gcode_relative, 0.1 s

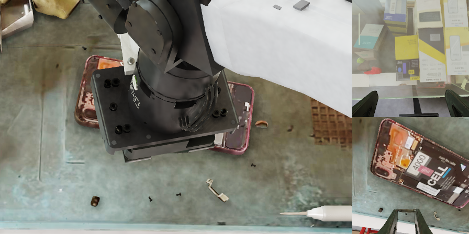R 301 -87 43, 4 4 -100, 19 -98 -3, 25. L 275 347 305, 47 -2 -88, -2 -100 1, 92. Camera 2 -4 700, 44 -15 -89, -7 -99 13

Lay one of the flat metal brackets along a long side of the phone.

T1 G91 G1 X1.1 Y-0.7 Z-1.2 A0.1 B0.3 C-2.9 S21.2
